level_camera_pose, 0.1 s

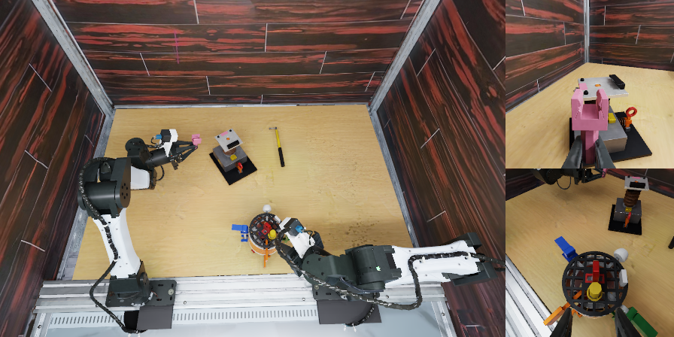R 92 730 210, -61 52 59, 70 1 71, 36. L -192 799 551, 92 0 39, 39 0 -92, 13. Camera 936, 1 86 50, 100 -1 0
R523683302439552559570501571036 L452700388592500539539500408013

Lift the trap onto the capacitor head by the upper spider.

R521684305441550563573501568036 L452700388592500539539500408000
